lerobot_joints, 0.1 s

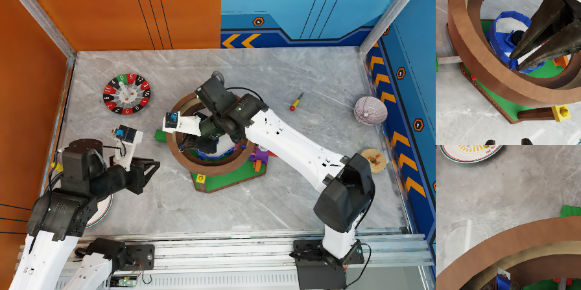R joints 43 116 102 -48 -35 -35, 289 101 176, -11 68 -72, 99 3 -13, 9. L joints -13 49 48 -45 28 -4, 225 177 215, 50 -58 -65, -45 -81 39, 18. Camera 33 21 837, 36 -1 -93, -3 -100 0
{"right_j1.pos": 43.3, "right_j2.pos": 115.9, "right_j3.pos": 102.5, "right_j4.pos": -48.2, "right_j5.pos": -35.3, "right_j6.pos": -35.5, "right_grip.pos": 10, "left_j1.pos": -12.9, "left_j2.pos": 49.4, "left_j3.pos": 47.8, "left_j4.pos": -45.1, "left_j5.pos": 27.6, "left_j6.pos": -4.5, "left_grip.pos": 19}

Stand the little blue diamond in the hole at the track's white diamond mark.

{"right_j1.pos": 43.3, "right_j2.pos": 115.6, "right_j3.pos": 102.5, "right_j4.pos": -48.9, "right_j5.pos": -35.3, "right_j6.pos": -35.4, "right_grip.pos": 0, "left_j1.pos": -12.9, "left_j2.pos": 49.4, "left_j3.pos": 47.8, "left_j4.pos": -45.1, "left_j5.pos": 27.6, "left_j6.pos": -4.5, "left_grip.pos": 19}
